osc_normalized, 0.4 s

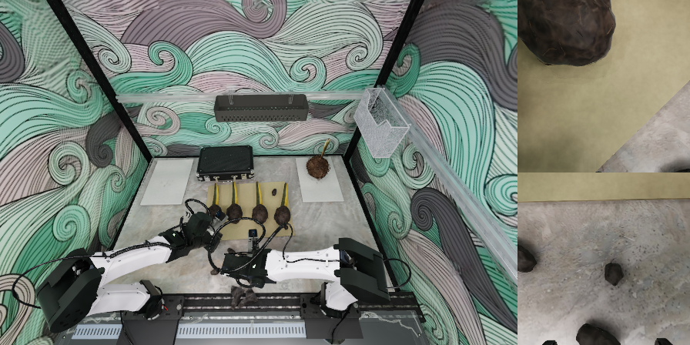R 139 -39 84, 51 9 -85, 8 -100 -5, 51. L 241 100 67, 48 -38 -79, -63 -78 0, 16. Camera -128 -67 880, 65 0 -76, -1 -100 -1

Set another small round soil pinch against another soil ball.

[0.000, 0.060, -0.060, -0.002, 0.011, -0.036, -0.13, 0.080, -0.014, -0.053, -0.016, -0.008, 0.044, 0.77]
